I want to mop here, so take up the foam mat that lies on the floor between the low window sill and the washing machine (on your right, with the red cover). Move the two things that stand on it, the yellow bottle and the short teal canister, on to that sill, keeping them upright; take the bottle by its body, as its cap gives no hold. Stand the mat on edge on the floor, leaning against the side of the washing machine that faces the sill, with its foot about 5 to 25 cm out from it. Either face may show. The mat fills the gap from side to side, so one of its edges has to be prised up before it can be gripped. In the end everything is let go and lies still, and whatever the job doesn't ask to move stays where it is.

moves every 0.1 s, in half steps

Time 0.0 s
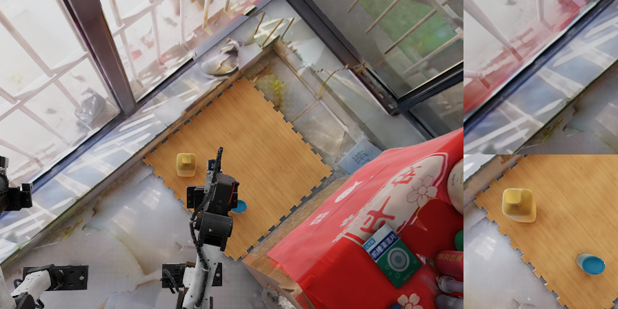C578 R516797280499589546600500503094 L378798280499588547600501500094

R497514503503500500500
R493530505506500500500
R484566513513500500500
R475582520524500500500
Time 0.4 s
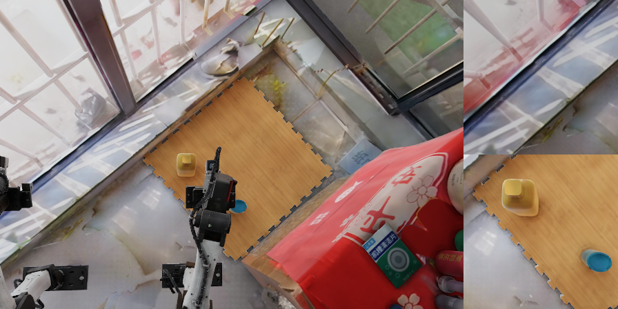C578 R514808279497590543600502503094 L378798280499588547600501500094

R468594531535502499500
R471592546541504498500
R472590557547504498500
R475588566549506498500
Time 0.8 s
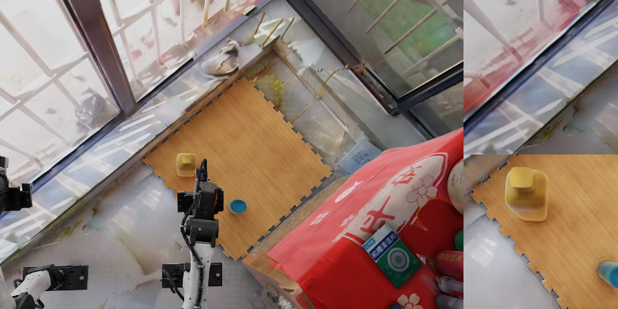C578 R508832279497587549600501504094 L378798280499588547600501500094

R474586567551506499500
R474582570552506500500
R473576574554506502500
R472574576557506501500
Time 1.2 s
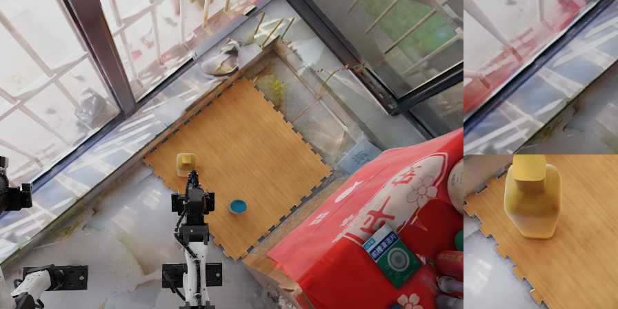C578 R503855282498580559600500504094 L378798280499588547600501500094

R475566576554506502500
R476554574551506502500
R483514572550506503500
R485486569547506504500
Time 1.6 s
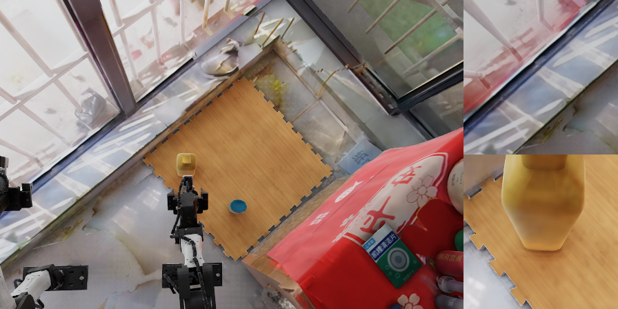C578 R500873285499574567600499503094 L378798280499588547600501500094

R490462560541506504500
R495460546531504503500
R497466529521502503500
R498478517514502502500
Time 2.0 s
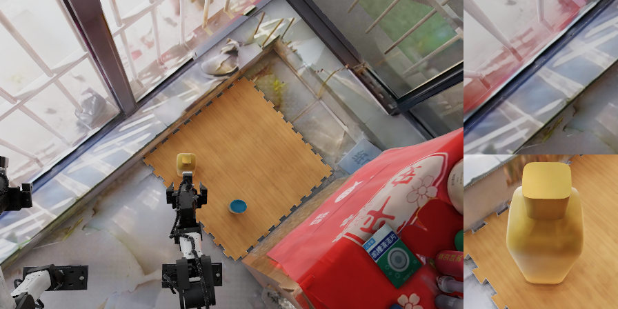C578 R499870291499566575600500502094 L378798280499588547600501500094

R498486511509502502500
R498488509507502501500
R498492506
R497494503
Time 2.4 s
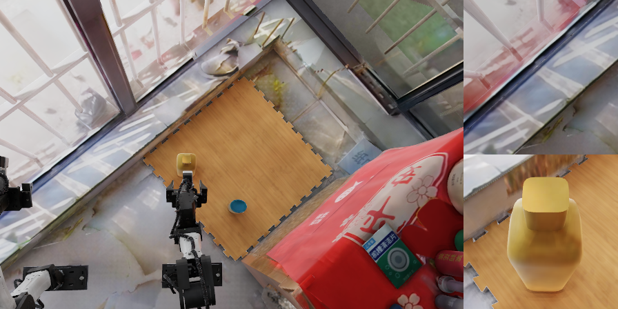C578 R499868292499563577600500501094 L378798280499588547600501500094

hold
hold
hold
R501526517506498500500
R503550537510498501500
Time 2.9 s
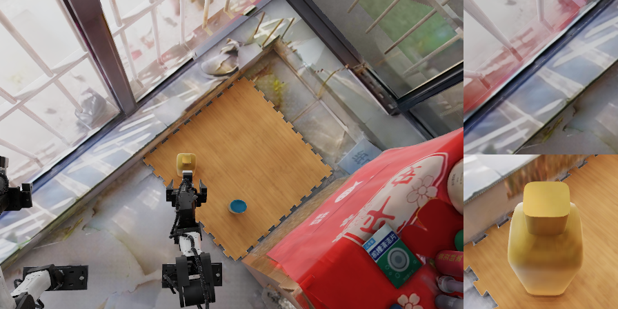C578 R499871293499563577600500501094 L378798280499588547600501500094

R503568552514498499500
R501554567523496501500
R500522589536496502500
R498504609541496501500
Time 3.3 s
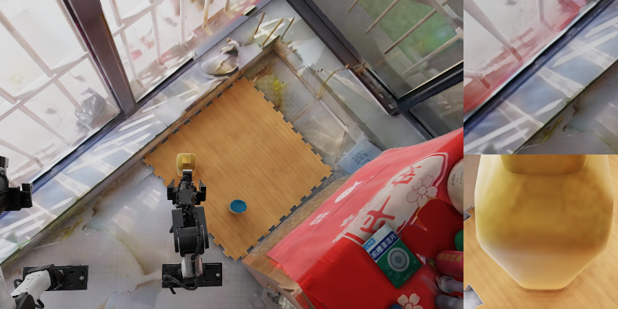C578 R500888297500565576600500500094 L378798280499588547600501500094

R497496608538496501500
R497500592533494502500
R498504572523496501500
R500510558514494499500
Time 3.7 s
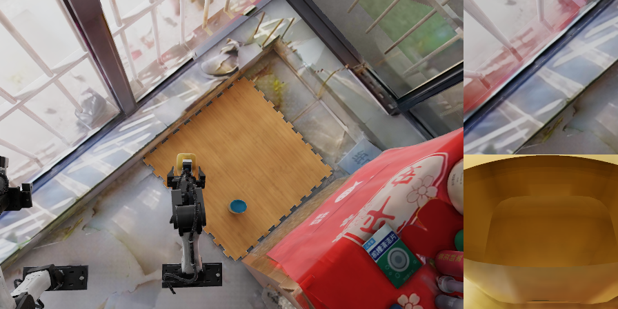C578 R499891309500554584600501500094 L378798280499588547600501500094

R499502541508494499500
R501498527506494500500
R502500513503494500500
R502502510
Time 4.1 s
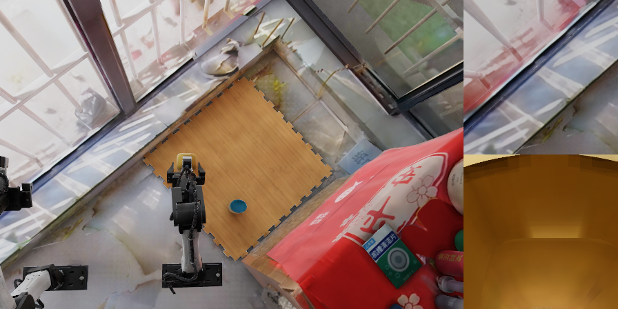C578 R499891312499552585600501500094 L378798280499588547600501500094

R502502510
R501504508
R501502508
R498502506
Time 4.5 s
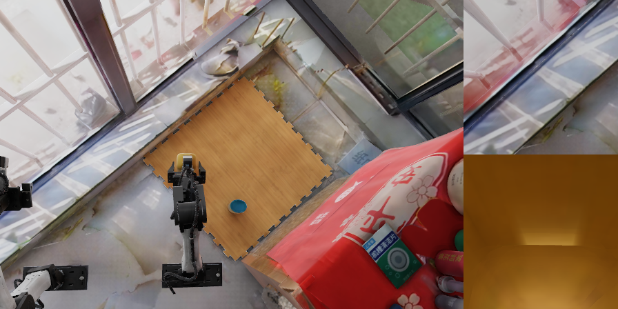C578 R499891313498552585600501502094 L378798280499588547600501500094

R497500503
hold
hold
hold
hold
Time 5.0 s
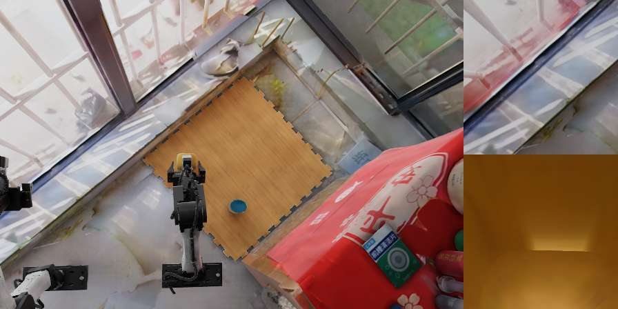C578 R499891313497552585600501503094 L378798280499588547600501500094

R502500501500502500460
R502500501500502500460
R500500500500502500460
R500500500500502500460
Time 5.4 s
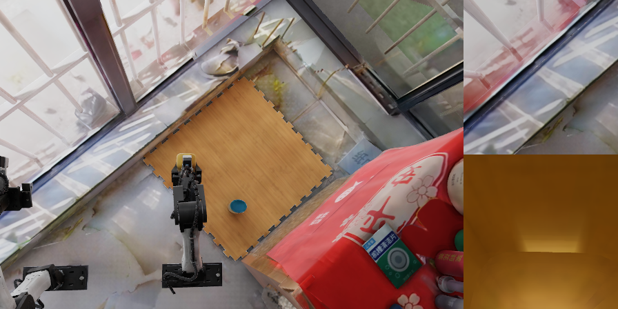C578 R499891313497552586600500503065 L378798280499588547600501500094

R500500500500502500460
R500500500500502500460
R500486500
R501472498
R503450500
R503428500
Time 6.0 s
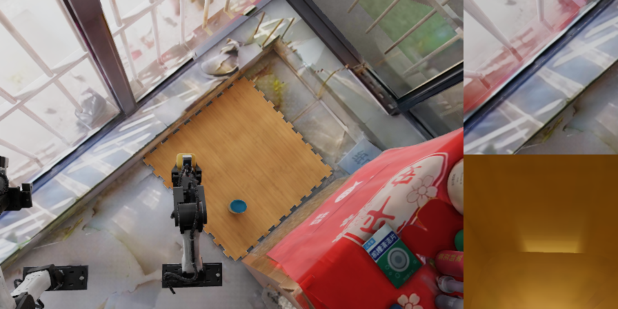C578 R499890313497554584600500503065 L378798280499588547600501500094

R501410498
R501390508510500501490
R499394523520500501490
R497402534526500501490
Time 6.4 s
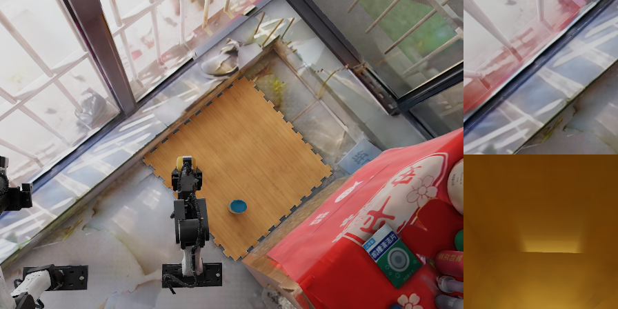C578 R499884310498559581600500503064 L378798280499588547600501500094

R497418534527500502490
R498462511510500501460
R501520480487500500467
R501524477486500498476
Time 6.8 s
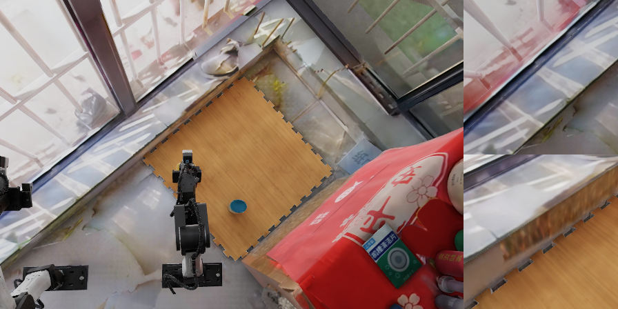C578 R499873316497546589600501503003 L378798280499588547600501500094

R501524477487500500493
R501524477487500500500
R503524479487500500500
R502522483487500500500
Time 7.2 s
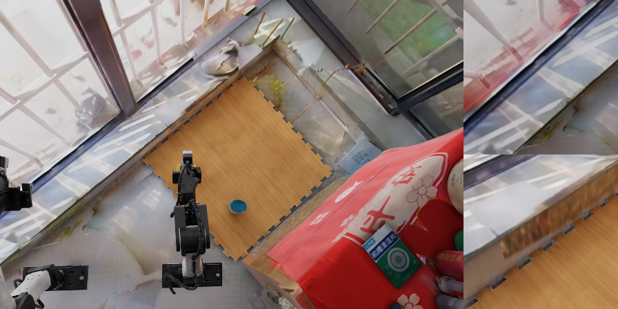C578 R499873315497547588600501503000 L378798280499588547600501500094

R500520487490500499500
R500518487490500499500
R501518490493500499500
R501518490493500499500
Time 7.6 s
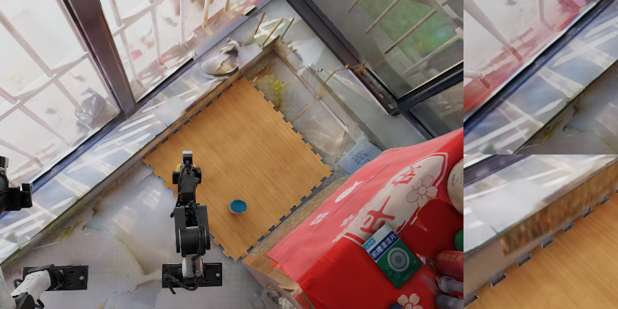C578 R499873315498548588600501503000 L378798280499588547600501500094

R501516490493500499500
R502516491493500499500
R502516491493500499500
R501516493
R499514492
R499516492
R499514492
R501514493
R501514493
R501514493
R501514493
R501506493494500500540
R499500492494500500540
R499500492494500500540
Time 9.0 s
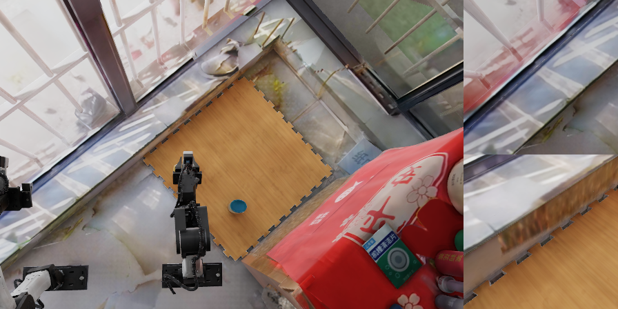C578 R499873314498549587600500502043 L378798280499588547600501500094

R498500496497500500540
R498500499498500499540
R500498500500500500527
R499496502501498498511
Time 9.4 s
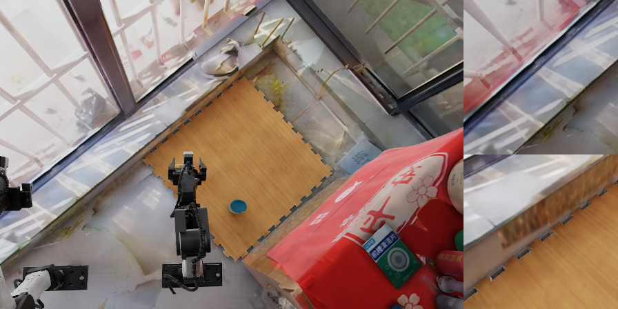C578 R499874314498551586600501501091 L378798280499588547600501500094

R499496502
R499496502
R499496502
R499494502
R500480487497500497500
R499464473491500498500
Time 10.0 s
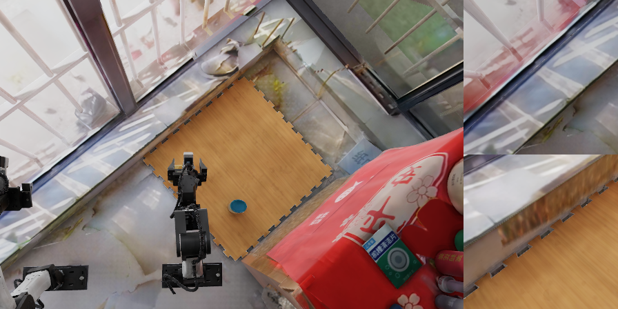C578 R500874312499553585600501501092 L378798280499588547600501500094

R501454459489502498500
R500446457490506499500
R501442456492512501500
R503440450492518503500
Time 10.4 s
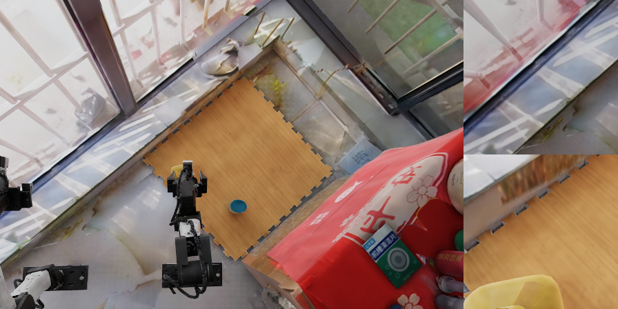C578 R500871299500566575600498501092 L378798280499588547600501500094

R509444450493524505500
R512446452495528506500
R511454472500526506500
R509456489505522507500
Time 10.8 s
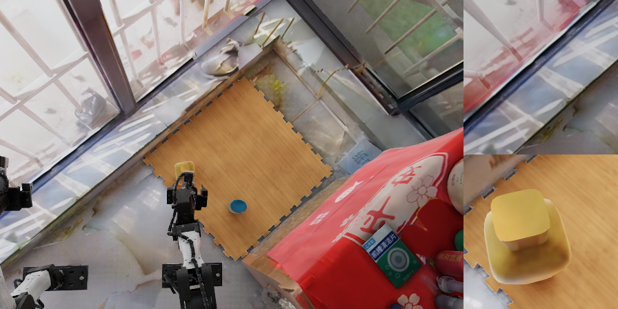C578 R501869287506575566600497494092 L378798280499588547600501500094

R506460511512518505500
R501454527519514506500
R496448541526510507500
R495442549530510508500
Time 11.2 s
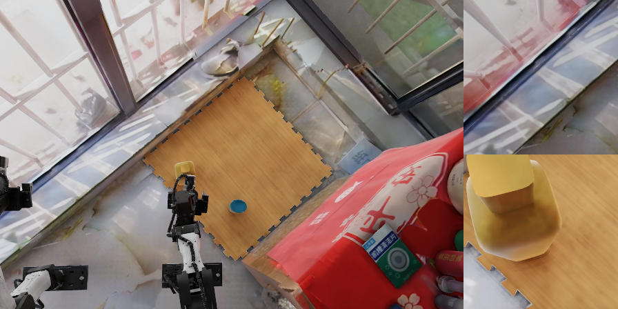C578 R502871283509580560599495491092 L378798280499588547600501500094

R494440553533508507500
R494438556533508507500
R494442553532506506500
R494448550529506506500
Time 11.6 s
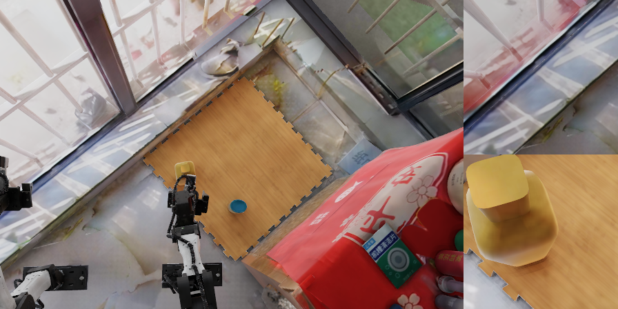C578 R502869284510578562599496488092 L378798280499588547600501500094

R492454549526502507500
R492458543523502504500
R493466536519500503500
R496476523514500502500
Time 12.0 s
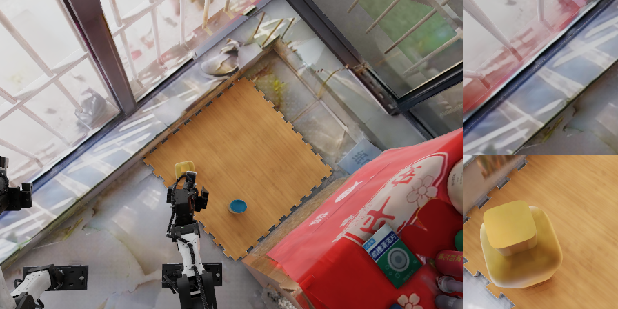C578 R502865289510572569599499487092 L378798280499588547600501500094

R500488513507500501500
R500496506
hold
hold
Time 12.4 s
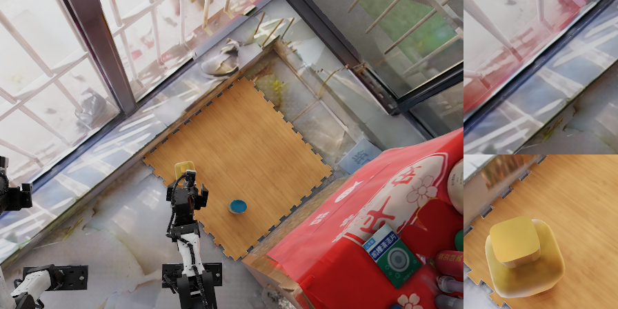C578 R501863290509570571599500487092 L378798280499588547600501500094

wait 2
R508504494497506500500 L513510503501506498500
R513504488497512500500 L529520506503512497500
R529510475496528502500 L564546515509526492500
R547514461495542503500 L598556524518540489500
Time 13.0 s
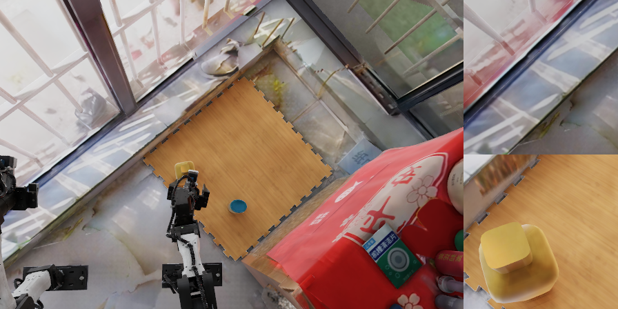C578 R503862290514569571598501480092 L383806280503590543600499494094

R560524446492556503500 L623562532526550485500
R567536431486564504500 L629558543533554483500
R572552422482570503500 L633558551535556480500
R573562418479572503500 L636558556537558479500
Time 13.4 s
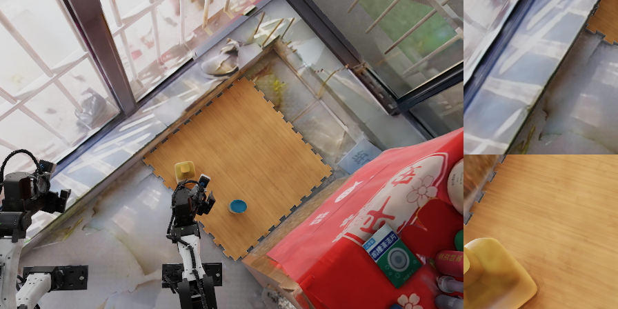C578 R511862287531568566588506452092 L402823282521587544595493469094

R573570421479572503500 L639554559538558477500
R574582423477572502500 L642552559539560476500
R571586429477574502500 L642554559538560474500
R572582438480576502500 L645560558535560475500
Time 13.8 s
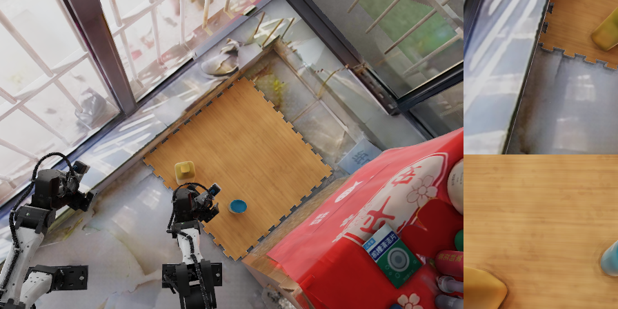C578 R520872280548573549567505426092 L421838287541580543582489443094

R568576445486576501500 L647560555535560475500
R566574448487574500500 L650556552536562473500
R563576446486574501500 L650554550538562472500
R563576446486574501500 L650554547538564472500
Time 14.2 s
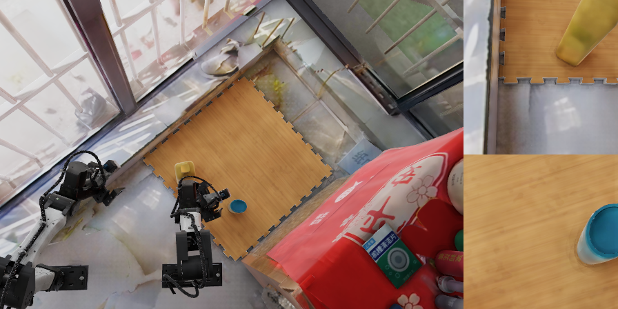C578 R528882279559575529537507407092 L442854292559573535562487422094

R557570443484566500500 L651554542536564470500
R550564435482560500500 L651552540536564470500
R536550431479544497500 L645534543537560469500
R526540433476534498500 L637518546537558469500
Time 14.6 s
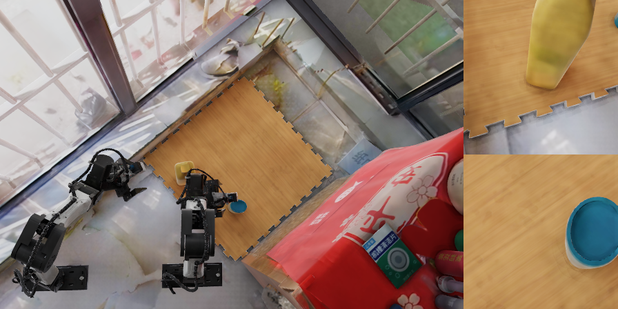C578 R534889279562577516512510401092 L458869295571567522540487409094

R516528435476520498500 L608498534532546472500
R513522435474512496500 L581492522527536478500
R510518433473508495500 L550482509518526482500
R509518434471506497500 L536480504515518486500
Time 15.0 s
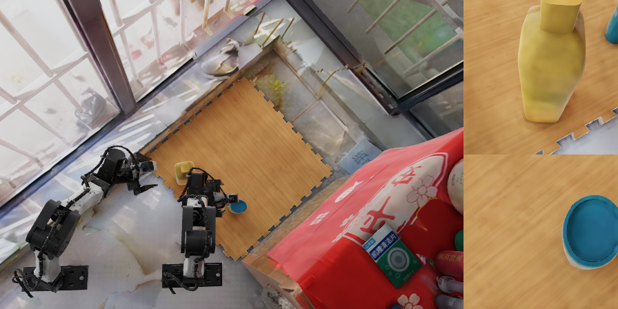C578 R535890279562577513505513401092 L470873300579559516524495403094

R509518434471504497500 L527482502510514488500
R509518434470504495500 L524484502508512491500
R507516440471504497500 L523486501508512491500
R503514447476502498500 L521488500505510491500
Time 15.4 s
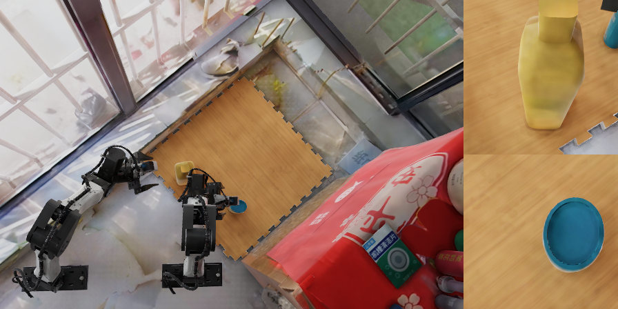C578 R536892276563577508504507400092 L471872300580557516522496403094

R501508462483502498500 L517490499504508493500
R501504474490500499500 L513494498501506496500
R500502484494500500500 L508496499
R499502492 L503498500
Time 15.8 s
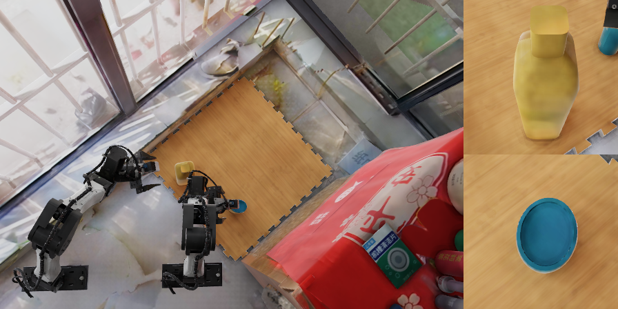C578 R536892271564577502503500400092 L473870300583554514518497402094

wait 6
R499500504
R499500504
R499498504
R499498504
R511524502502498501500 L510530501503500487500
R525550498500496500500 L521558503504500474500
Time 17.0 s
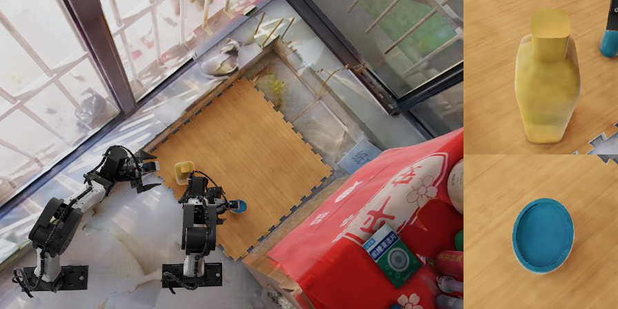C578 R537894270564577501503499400093 L474872301584552514518499402094

R538572499 L531582500506500463500
R542578507504492501500 L537584497505500457500
R544570525510490501500 L546560502510500451500
R547564538513490500500 L552536510516500448500
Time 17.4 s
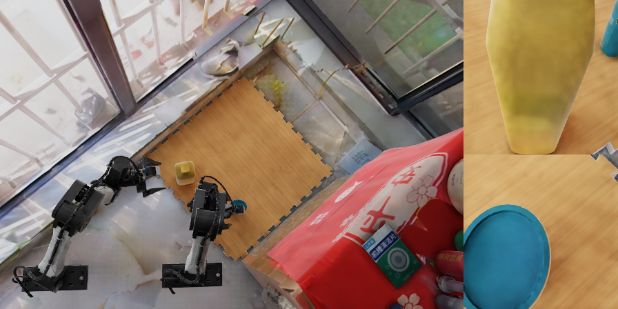C578 R543905265564577496502493400093 L477892299590542514518493402094

R543554542516490500500 L563508522520500452500
R542548546516490500500 L570490529520500459500
R536536550516490500500 L577476527518500470500
R533532544513492500500 L580478524513500479500
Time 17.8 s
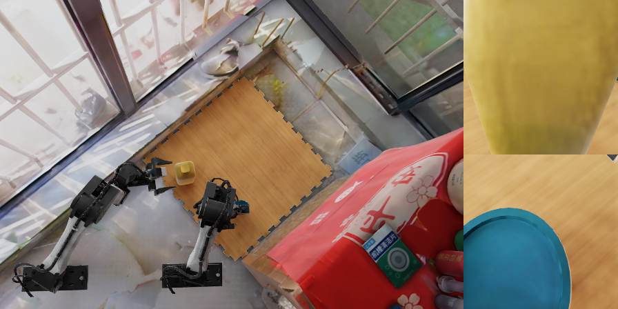C578 R550913266564577498503495400093 L487899301596524514516496401094

R520520538510492501500 L570486520506496490500
R510512532510494501500 L557498520502492494500
R504506530510494501500 L543504521498490499500
R502504528510496501500 L534508522494490500500
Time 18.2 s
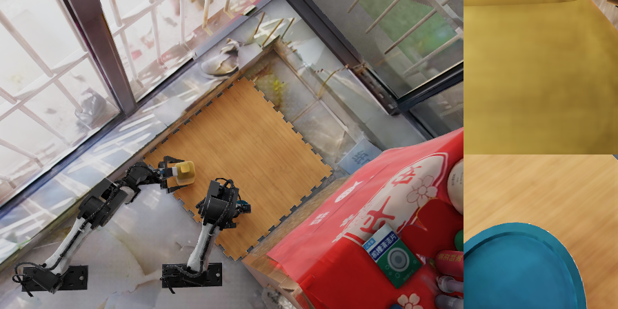C578 R552915267564577499504496400093 L499896302598518513513501401094

R501506527509496502500 L518510518493490502500
R500506524507496501500 L505512515492490503500
R502504523507496501500 L498516511492490503500
R501502517 L497516510493492505500
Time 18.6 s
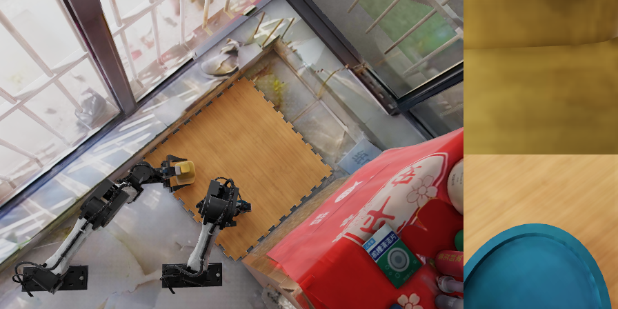C578 R552916269564577502506498400093 L501896303598517514514500401094

R499500510 L497516510493492505500
R500500506 L497514510495492503500
L498512509496494502500
L498508506
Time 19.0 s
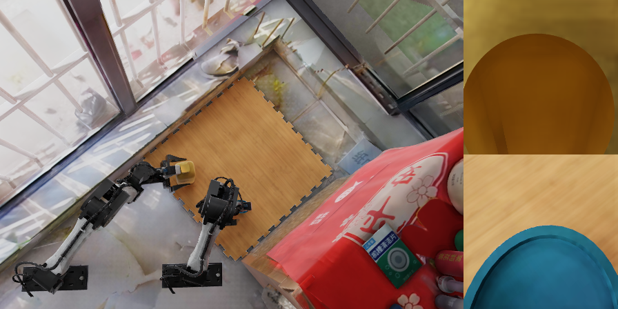C578 R552916270564577504506499400093 L501898304597519516516499401094

L499502504
hold
L502496501
L502496501
L500496500
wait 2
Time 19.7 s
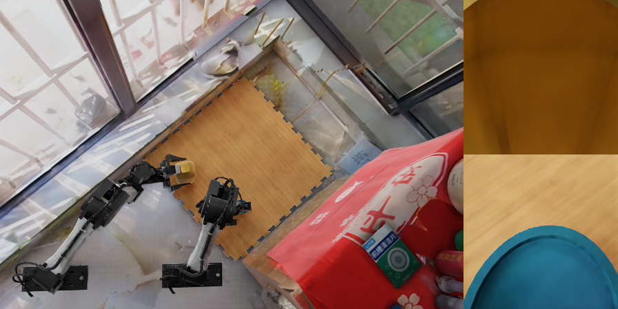C578 R552916270564577504506499400093 L501898305597519516517498402094

L500498500500500500460
L500498500500500500460
L500498500500500500460
L497498503502498501460
